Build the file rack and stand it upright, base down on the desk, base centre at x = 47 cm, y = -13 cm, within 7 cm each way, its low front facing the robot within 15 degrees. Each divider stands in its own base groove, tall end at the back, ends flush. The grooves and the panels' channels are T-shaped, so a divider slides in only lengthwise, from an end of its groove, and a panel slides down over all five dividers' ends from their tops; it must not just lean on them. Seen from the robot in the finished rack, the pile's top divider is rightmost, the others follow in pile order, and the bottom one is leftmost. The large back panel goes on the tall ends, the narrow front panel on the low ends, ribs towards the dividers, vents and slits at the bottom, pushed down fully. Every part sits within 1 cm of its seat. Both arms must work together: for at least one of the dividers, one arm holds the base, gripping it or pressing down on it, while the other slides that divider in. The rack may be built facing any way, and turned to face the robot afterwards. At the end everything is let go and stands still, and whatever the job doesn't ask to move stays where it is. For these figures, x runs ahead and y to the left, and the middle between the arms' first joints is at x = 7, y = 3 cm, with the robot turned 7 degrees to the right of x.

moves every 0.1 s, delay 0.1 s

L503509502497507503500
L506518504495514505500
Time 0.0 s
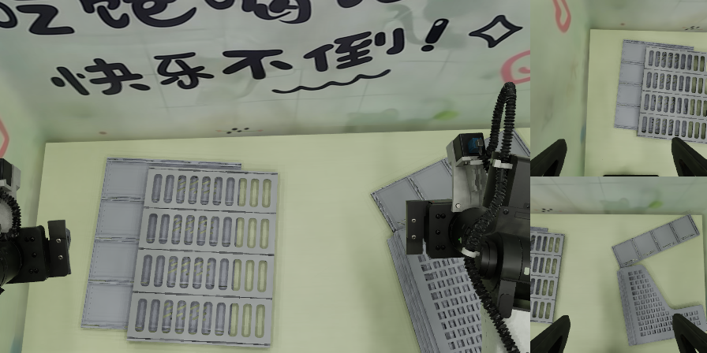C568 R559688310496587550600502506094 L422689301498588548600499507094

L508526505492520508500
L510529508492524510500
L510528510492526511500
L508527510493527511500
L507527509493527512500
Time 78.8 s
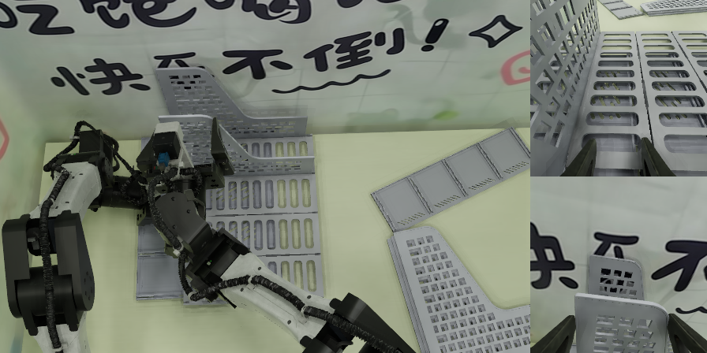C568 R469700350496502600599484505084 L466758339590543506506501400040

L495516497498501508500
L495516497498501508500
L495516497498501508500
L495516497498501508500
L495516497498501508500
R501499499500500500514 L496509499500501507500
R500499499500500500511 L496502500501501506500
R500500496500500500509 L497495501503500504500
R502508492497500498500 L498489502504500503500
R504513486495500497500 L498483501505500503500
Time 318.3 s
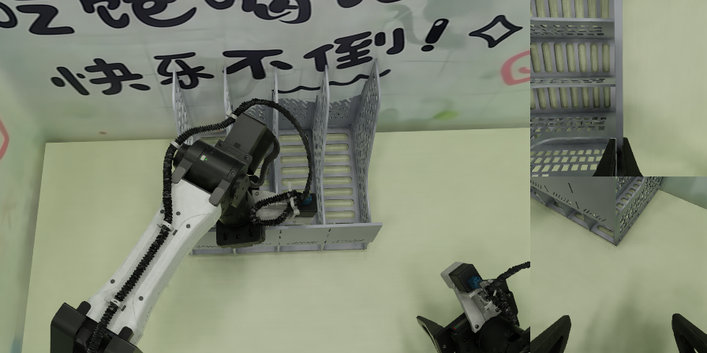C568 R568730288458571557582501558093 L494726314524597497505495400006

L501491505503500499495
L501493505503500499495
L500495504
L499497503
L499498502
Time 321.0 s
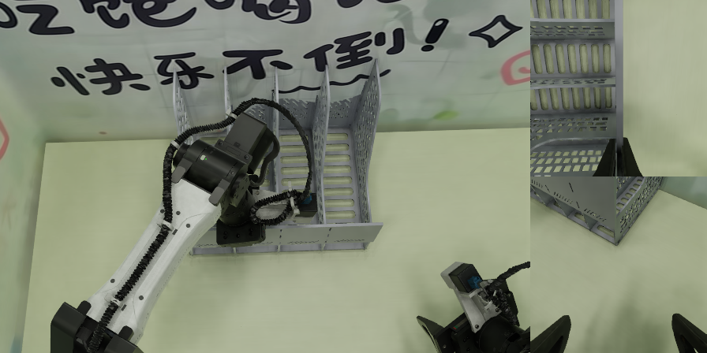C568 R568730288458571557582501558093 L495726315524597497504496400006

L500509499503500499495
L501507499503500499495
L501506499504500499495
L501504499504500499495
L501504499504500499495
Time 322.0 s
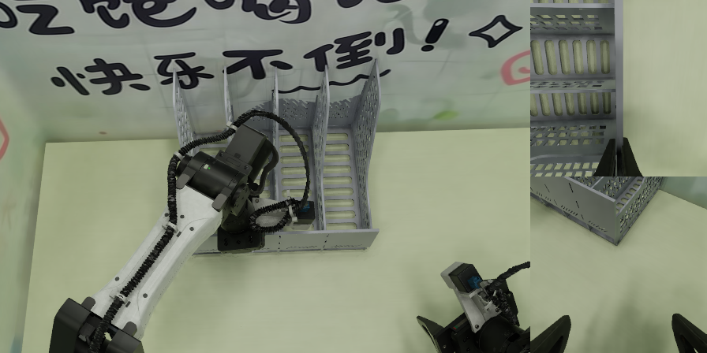C568 R568730288458571557582501558093 L494734314524597497504496400006

L501506499504500500495
L501507499503500500495
L501508499503500500495
L501508499
L501510499
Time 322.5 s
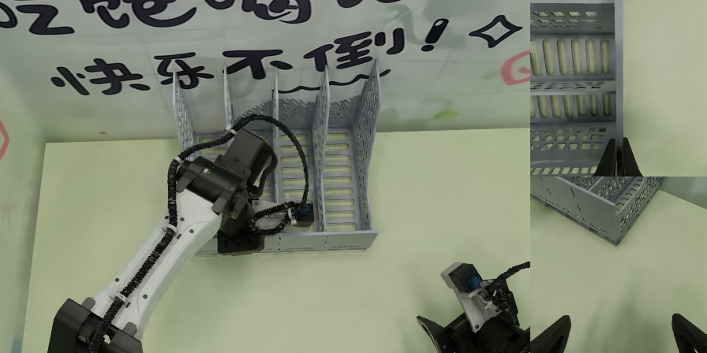C568 R568730288458571557582501558093 L494736314525597498504497400006

L501511499
L501511499
L501511499
L501512499
L501512499
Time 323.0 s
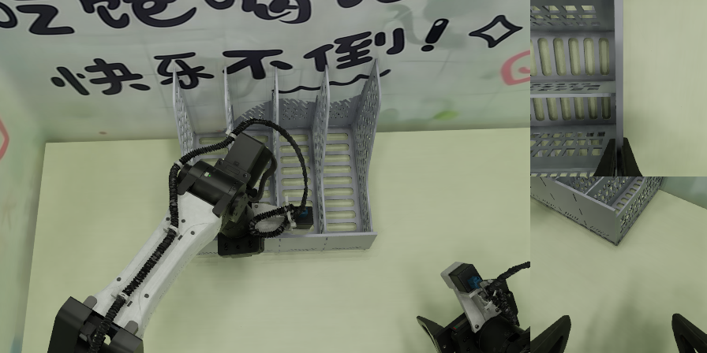C568 R568730288458571557582501558093 L494738314525597499504497400006

L501512499
L501512499
L501512499
L501512499
L501512499
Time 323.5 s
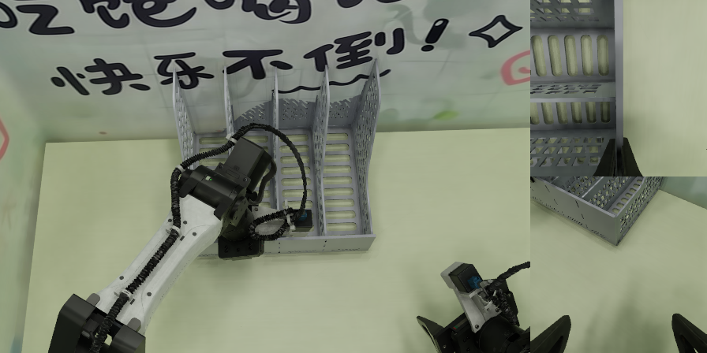C568 R568730288458571557582501558093 L494742314525597499504498400006

L501512499
L501510499
L501509499
L501509499
L501509499
L501508499
L501508499
L501508499
L501508499
L501506499
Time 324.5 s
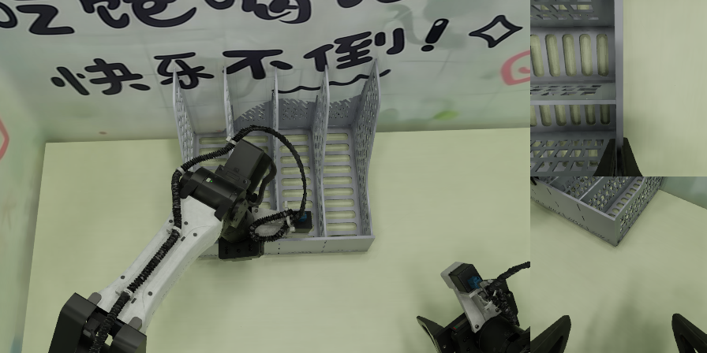C568 R568730288458571557582501558093 L494743314525597499504498400006

L501503498
L502501498500500500495
L503500497
L508500494
L513500491
L517500489
L520500488
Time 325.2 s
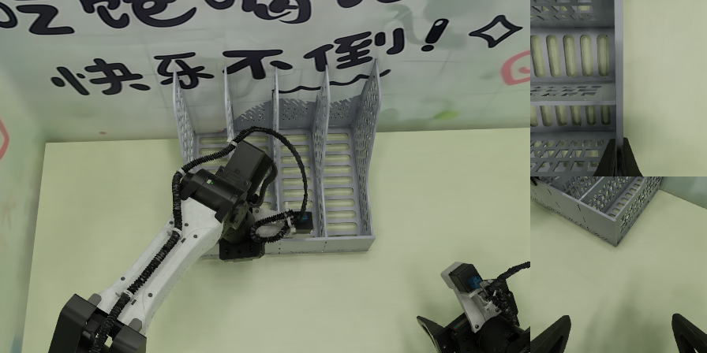C568 R568730288458571557582501558093 L495743314525597500504499400006

L520500486
L519500486
L516500486
L512500488498502500495
L512500488498503500495
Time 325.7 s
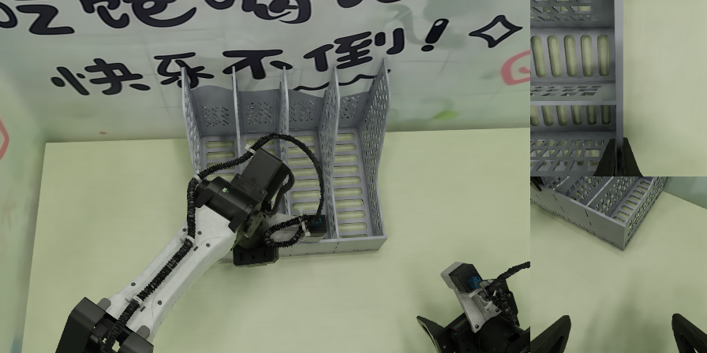C568 R568730288458571557582501558093 L500743313525597502507501400006

L513500487498503500495
L515500486498503500495
L516500485498504500495
L513500486498504500495
L511500488498505500495
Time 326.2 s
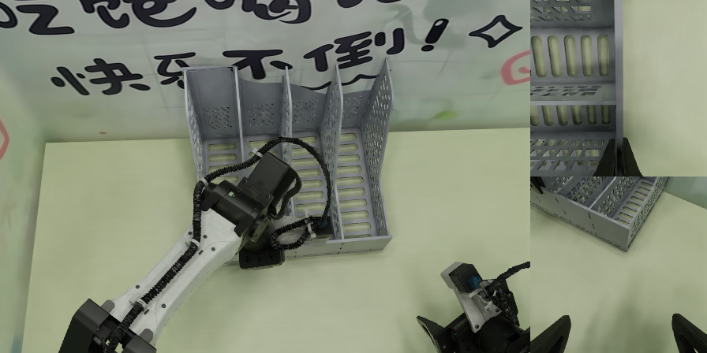C568 R568730288458571557582501558093 L502743312525597503509501400006

L509500488497505500495
L509500488498506500495
L509500488498506500495
L509500488497506500495
L508500489497505500495
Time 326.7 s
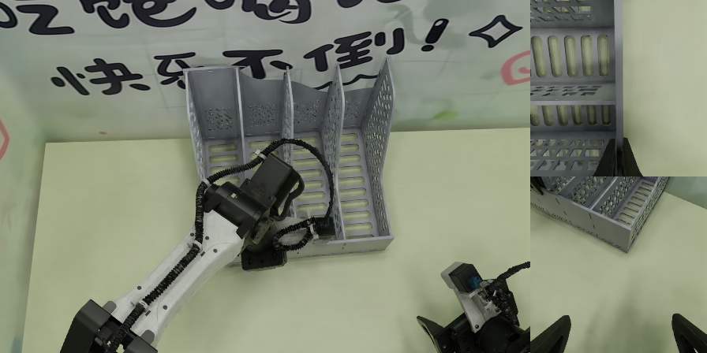C568 R568730288458571557582501558093 L503743311525597503509501400006

L505500491497505500495
L502501493497504500495
L499501494498503501495
L499502495498502501495
L499502495
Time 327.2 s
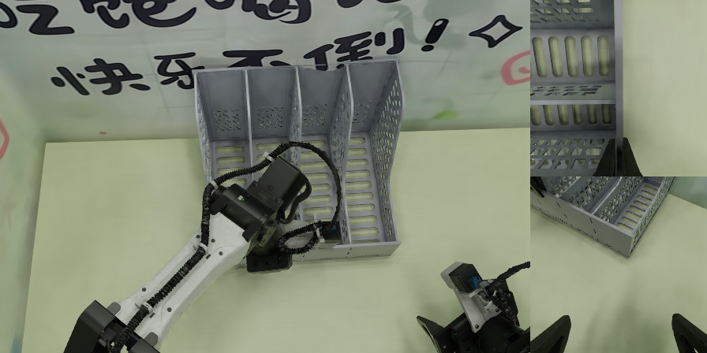C568 R568730288458571557582501558093 L505742310525597503507501400006

L499502496
L499502497
L499502497
L499502497
L499502497
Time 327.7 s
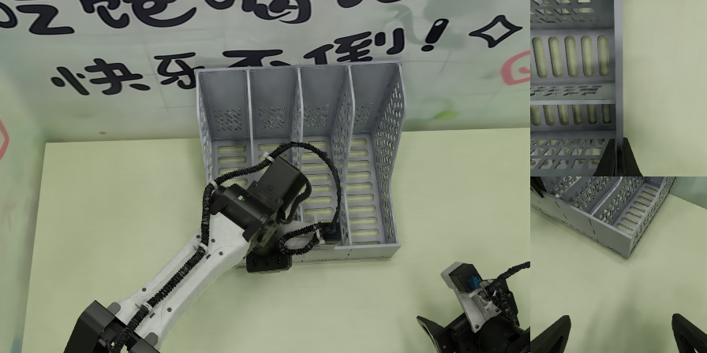C568 R568730288458571557582501558093 L505742310525597502505501400006

L499502497
L499502497
L499502498
L499502498
L499502498
L499502498
L499502498
L499502498
L499501498499500500525
L499501498499500500525
L499502499499500500519
L497502501
L496502502
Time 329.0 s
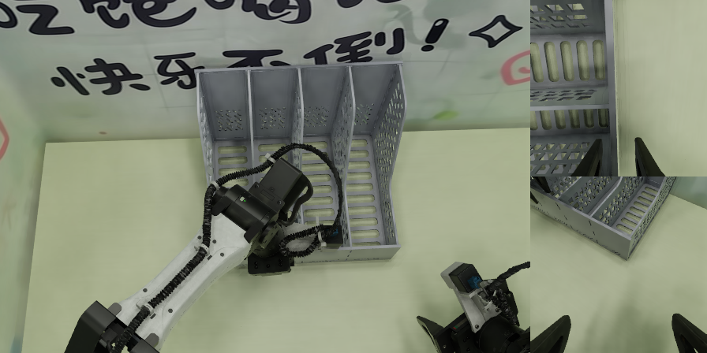C568 R568730288458571557582501558093 L506742309527596500504499400029

L496502503
L492489502
L488477502
L479468499
L471459501
L461460499503498499500
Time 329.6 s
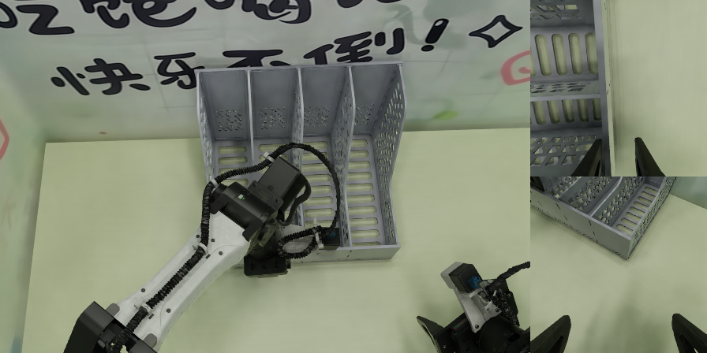C568 R568730288458571557582501558093 L503741307524597497503496400029

L456459496505498498500
L457464493505500498500
L455472488
L455477488502501500500
L456479488
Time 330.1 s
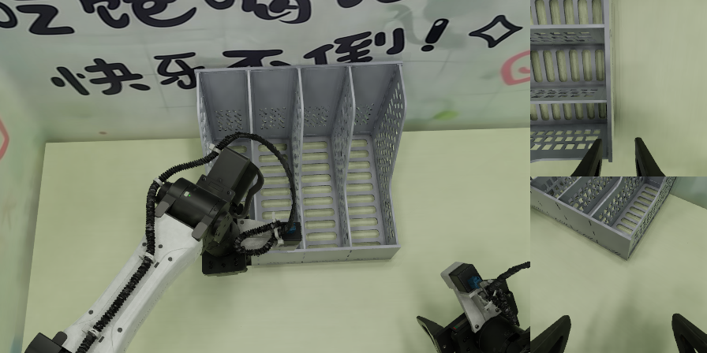C568 R568730288458571557582501558093 L487731306524597499506498400029

L456477488
L457477487
L459478486
L471482488
L476484488
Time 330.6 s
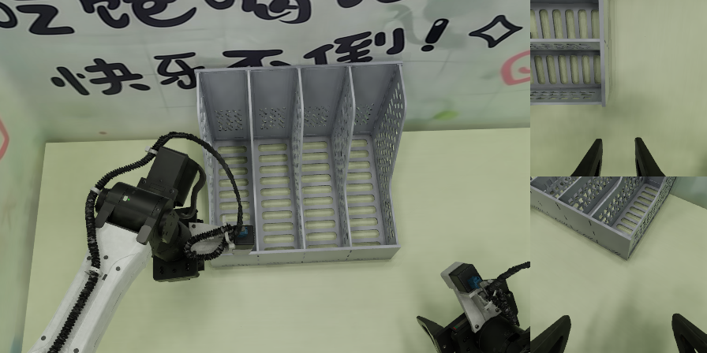C568 R568730288458571557582501558093 L471726303523597500507498400029

L479486489
L478486490501500499500
L480486490
L484486491
L487487491
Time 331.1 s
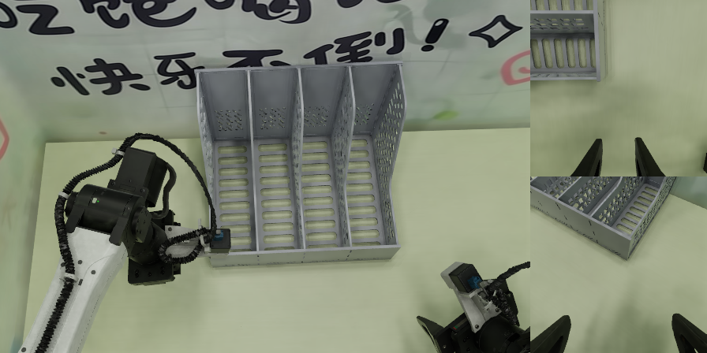C568 R568730288458571557582501558093 L464724301523597498506497400029

L488487491
L488487492
L488487492
L489488492
L492489493
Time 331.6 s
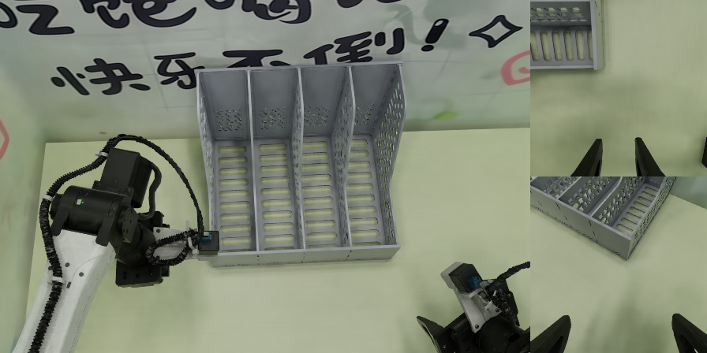C568 R568730288458571557582501558093 L460723300523597498505497400029

L495489493
L496490494
L496490494
L496490494
L496490494
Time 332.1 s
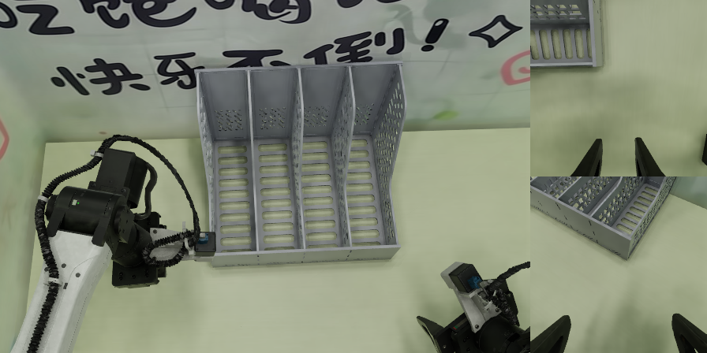C568 R568730288458571557582501558093 L459723299523597498505497400029

L497491495
L499495496
hold
hold
hold
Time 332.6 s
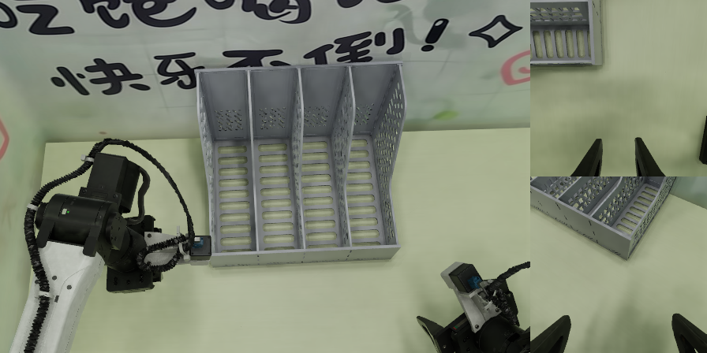C568 R568730288458571557582501558093 L458720298524597500506499400029

hold
hold
hold
hold
hold
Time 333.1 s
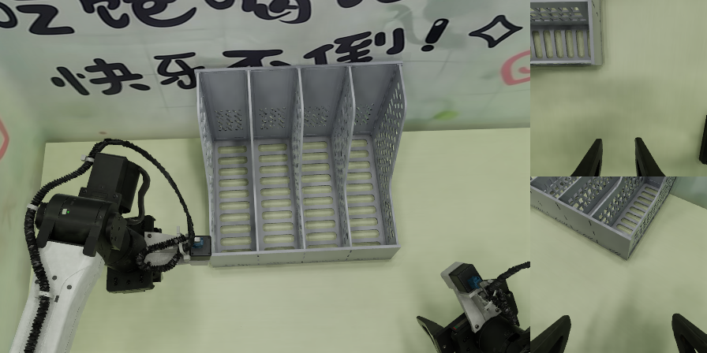C568 R568730288458571557582501558093 L458720298524597500506499400029

hold
hold
hold
hold
hold
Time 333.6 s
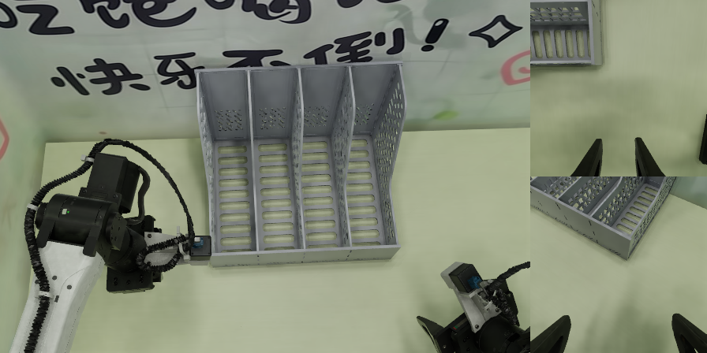C568 R568730288458571557582501558093 L458720298524597500506499400029

done
